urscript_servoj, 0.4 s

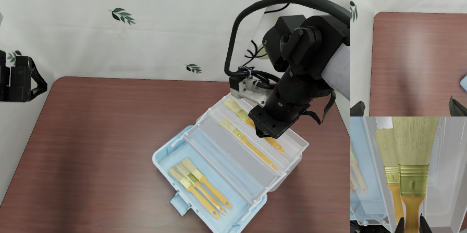R joints 10 94 86 -82 1 -31, 282 -182 158, -1 -1 -100, 66 -75 0, 15. L joints 13 78 98 -84 6 11, 277 281 297, 46 1 -89, 3 -100 0, 92. Camera 74 3 573, 49 2 -87, 4 -100 0
servoj([0.1757, 1.6457, 1.4940, -1.4357, 0.0153, -0.5451]) # right
rq_move(214) # right
servoj([0.2306, 1.3555, 1.7102, -1.4616, 0.0998, 0.1843]) # left
rq_move(0) # left

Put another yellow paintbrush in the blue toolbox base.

servoj([0.4432, 1.4610, 1.2604, -1.3456, 0.1446, -0.3115]) # right
rq_move(255) # right
